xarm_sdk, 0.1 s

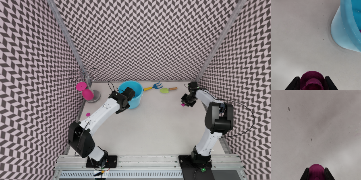R 411 -335 78, 24 2 -97, -68 -71 -18, 22. L 307 190 196, 39 23 -89, 53 -85 1, 35. Camera -102 65 887, 64 2 -77, 0 -100 -2
right.set_servo_cartesian([411.3, -335.1, 78.3, -169.4, -8.7, -45.3])
right.set_gripper_position(203)
left.set_servo_cartesian([307.2, 190.0, 196.3, 179.0, -26.9, 32.4])
left.set_gripper_position(318)

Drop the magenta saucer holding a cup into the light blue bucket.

right.set_servo_cartesian([401.5, -301.5, 76.4, -167.3, 1.0, -44.4])
right.set_gripper_position(144)
left.set_servo_cartesian([339.3, 180.2, 212.9, 179.7, -26.0, 28.5])
left.set_gripper_position(257)
